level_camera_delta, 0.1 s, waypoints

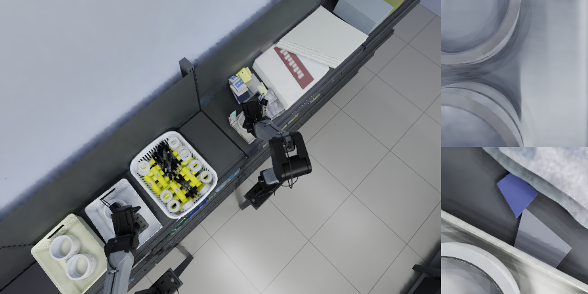R 171 1061 454, 19 88 44, 93 -1 -38, 33. L -335 1018 11, -23 93 27, 76 0 65, 9. Camera 1083, 0 95 30, 100 0 0

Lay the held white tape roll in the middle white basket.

R500500501501500499467 L500498502500499501527
